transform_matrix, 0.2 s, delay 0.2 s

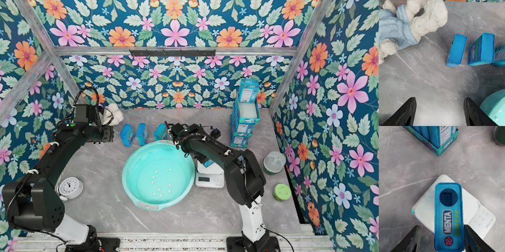R 358 -146 130, 34 -46 -82, -82 -58 -2, 54. L 414 306 196, 57 1 -82, 1 -100 0, 61. Camera -112 -61 905, 63 -1 -78, -1 -100 0
right matrix: 0.466 -0.815 0.344 0.358 -0.675 -0.579 -0.458 -0.146 0.573 -0.019 -0.820 0.130; gripper: 0.054
left matrix: 0.824 0.011 0.566 0.414 0.008 -1.000 0.007 0.306 0.566 -0.002 -0.824 0.196; gripper: 0.061

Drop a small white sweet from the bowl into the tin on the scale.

right matrix: 0.626 -0.691 0.360 0.321 -0.588 -0.722 -0.363 -0.092 0.511 0.016 -0.859 0.191; gripper: 0.055
left matrix: 0.824 0.011 0.566 0.414 0.008 -1.000 0.007 0.306 0.567 -0.002 -0.824 0.196; gripper: 0.060
